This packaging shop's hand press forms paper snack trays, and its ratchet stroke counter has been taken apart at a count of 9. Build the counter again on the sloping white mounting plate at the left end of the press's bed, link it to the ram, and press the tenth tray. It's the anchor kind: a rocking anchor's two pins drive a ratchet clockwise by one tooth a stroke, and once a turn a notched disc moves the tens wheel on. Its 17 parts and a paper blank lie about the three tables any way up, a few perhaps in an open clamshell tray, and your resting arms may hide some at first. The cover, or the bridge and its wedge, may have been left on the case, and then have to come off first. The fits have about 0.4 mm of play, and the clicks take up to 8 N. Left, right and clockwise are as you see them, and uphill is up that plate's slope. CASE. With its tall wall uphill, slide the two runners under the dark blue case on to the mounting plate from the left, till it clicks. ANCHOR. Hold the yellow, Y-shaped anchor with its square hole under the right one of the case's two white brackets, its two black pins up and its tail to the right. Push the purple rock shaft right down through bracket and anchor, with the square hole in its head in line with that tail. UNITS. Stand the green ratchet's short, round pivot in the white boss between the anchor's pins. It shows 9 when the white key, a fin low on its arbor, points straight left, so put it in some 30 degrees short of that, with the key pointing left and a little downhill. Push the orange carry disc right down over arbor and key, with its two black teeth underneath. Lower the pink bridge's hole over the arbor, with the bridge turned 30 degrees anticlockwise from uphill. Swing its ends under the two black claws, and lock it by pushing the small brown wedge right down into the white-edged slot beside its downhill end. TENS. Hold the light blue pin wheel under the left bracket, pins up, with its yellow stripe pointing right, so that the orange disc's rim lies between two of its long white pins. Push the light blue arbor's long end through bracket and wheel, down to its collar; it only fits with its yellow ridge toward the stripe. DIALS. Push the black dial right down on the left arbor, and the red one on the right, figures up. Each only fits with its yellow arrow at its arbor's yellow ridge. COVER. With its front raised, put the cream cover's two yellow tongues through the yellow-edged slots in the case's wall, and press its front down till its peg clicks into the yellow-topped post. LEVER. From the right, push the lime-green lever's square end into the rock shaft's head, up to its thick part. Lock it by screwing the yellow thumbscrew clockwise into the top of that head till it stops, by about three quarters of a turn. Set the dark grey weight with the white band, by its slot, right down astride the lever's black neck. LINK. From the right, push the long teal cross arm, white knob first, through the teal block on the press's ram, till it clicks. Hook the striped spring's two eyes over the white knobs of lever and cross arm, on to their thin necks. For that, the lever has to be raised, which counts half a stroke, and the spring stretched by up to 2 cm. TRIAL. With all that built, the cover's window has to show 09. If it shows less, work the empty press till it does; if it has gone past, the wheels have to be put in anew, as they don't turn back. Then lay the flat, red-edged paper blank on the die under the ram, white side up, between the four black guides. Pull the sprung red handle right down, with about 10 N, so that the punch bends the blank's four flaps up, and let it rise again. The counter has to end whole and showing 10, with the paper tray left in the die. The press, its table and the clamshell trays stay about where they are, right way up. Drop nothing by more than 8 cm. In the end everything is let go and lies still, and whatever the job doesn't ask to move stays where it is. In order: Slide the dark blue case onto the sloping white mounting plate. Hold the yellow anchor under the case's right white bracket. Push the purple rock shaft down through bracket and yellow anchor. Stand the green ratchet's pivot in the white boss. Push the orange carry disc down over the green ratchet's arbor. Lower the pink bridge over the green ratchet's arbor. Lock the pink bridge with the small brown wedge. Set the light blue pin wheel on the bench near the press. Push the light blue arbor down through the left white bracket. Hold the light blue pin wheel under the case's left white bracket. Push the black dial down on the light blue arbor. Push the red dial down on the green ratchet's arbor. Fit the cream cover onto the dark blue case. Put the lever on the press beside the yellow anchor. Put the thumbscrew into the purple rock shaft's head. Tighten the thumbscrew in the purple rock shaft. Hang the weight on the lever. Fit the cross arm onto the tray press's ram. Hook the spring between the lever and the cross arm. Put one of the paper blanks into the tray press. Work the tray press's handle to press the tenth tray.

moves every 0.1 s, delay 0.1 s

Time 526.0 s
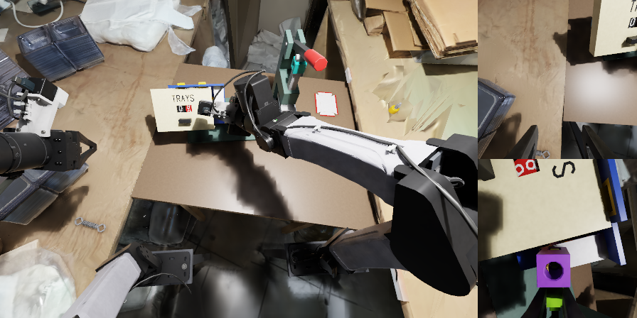C566 R495620341460561569520432571015 L422596298504585553600500492045

R502498496
R501498496
R501498496501500500514
R502498496501500500512
R502498496501500500510
R501496497
R500494498
R500492499
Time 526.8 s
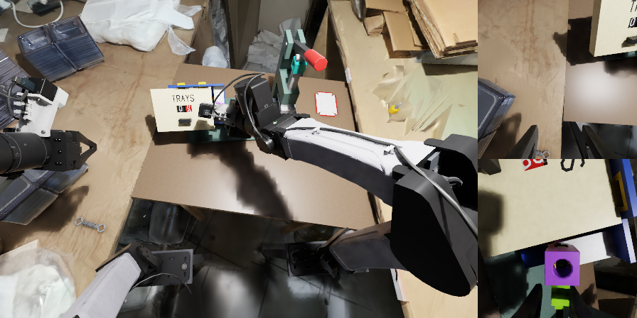C566 R495621340461562568519433572027 L422596298504585553600500492045

R501494496501500501500
R503495493499500501500
R507493487497500501500
R511492481495499500500
R522491475491500501500
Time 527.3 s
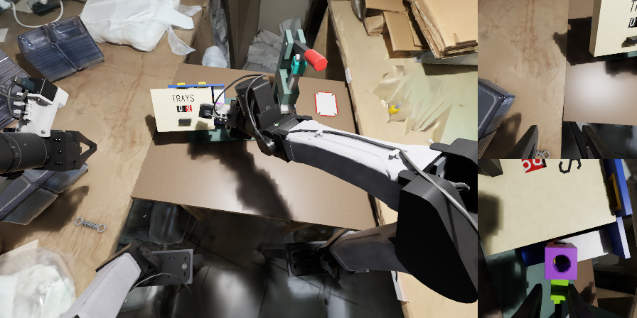C566 R496620339461561569521433571027 L422596298504585553600500492045

R532491472487502502500
R527498477487501502500
R533501479485503503500
R536506477483504504500
R542505474482506505500
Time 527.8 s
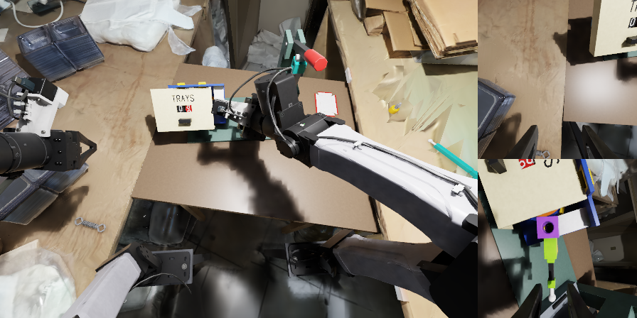C566 R505613333461563567526438574027 L422596298504585553600500492045

R543500471482507506500
R541498469481508506500
R540499466480508506500
R528504471482505505500
R525499468483506505500
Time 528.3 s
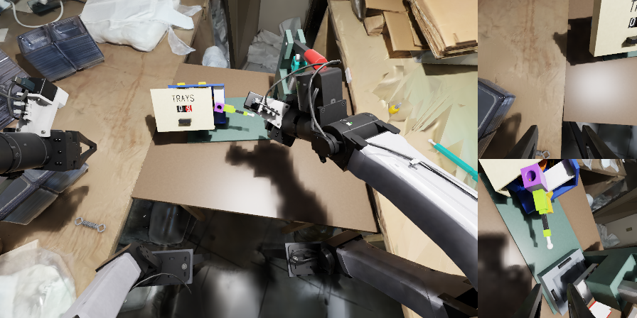C566 R523610327465570563540451577027 L422596298504585553600500492045

R524493465483506506500
R530486462483509506500
R523485470486507506500
R518482468487507506500
R517482463485508507500
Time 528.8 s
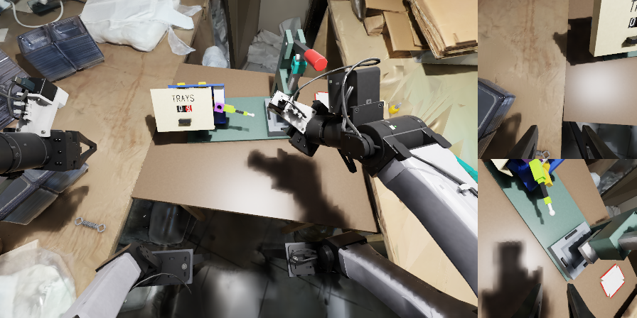C566 R533607319468576557551464578027 L422596298504585553600500492045

R521478457484510508500
R516481465488507507500
R516479461488509508500
R517477455487511510500
R521471466490514510500
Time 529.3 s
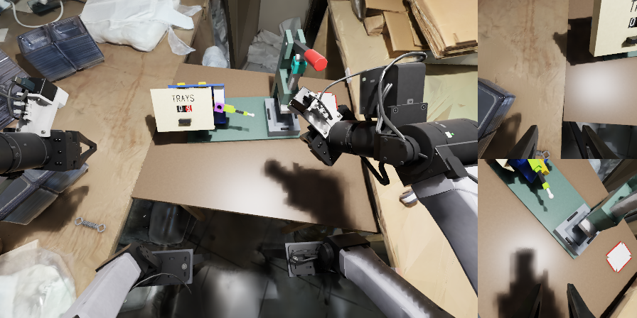C566 R541601309471580553563475573027 L422596298504585553600500492045

R521468479495515510500
R519476499497513509500
R518484513497512508500
R517487523499510507500
R519490528499509506500
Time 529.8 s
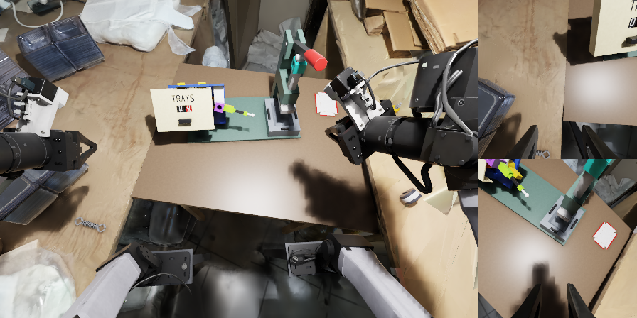C566 R552591308477578559579480558027 L422596298504585553600500492045

R523492533500510506500
R522489532502509505500
R524488533503509505500
R526490534503509505500
R523492529503508504500
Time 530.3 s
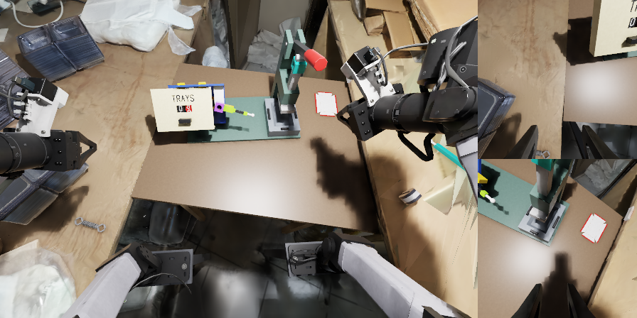C566 R562593319483580558587485546027 L422596298504585553600500492045

R525494529502508504500
R528495528502508505500
R526493525503507504500
R528496525503508504500
R529497525502508504500
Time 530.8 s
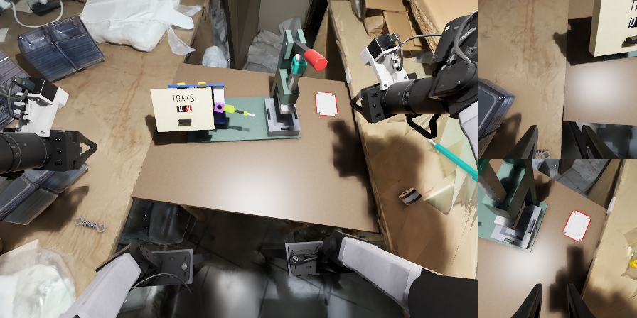C566 R573595329489580559593488535027 L422596298504585553600500492045

R524495522503506504500
R528497522502507504500
R530499521502507504500
R537501523502508505500
R539504523502509505500
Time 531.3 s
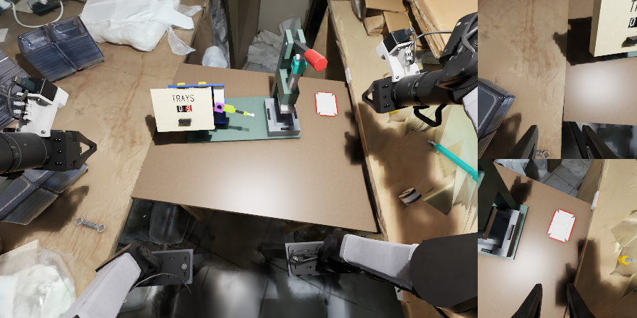C566 R584598336494580560597490524027 L422596298504585553600500492045

R537504520502508505500
R535503519503507504500
R534502518503507504500
R534503517503507504500
R533504515503506504500
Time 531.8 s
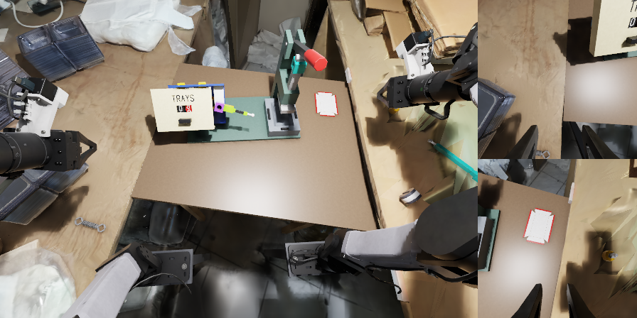C566 R598603342499581559599493511027 L422596298504585553600500492045

R533505513503506504500
R531505512503506504500
R530505511503505504500
R528504511503505504500
R527504510502504503500
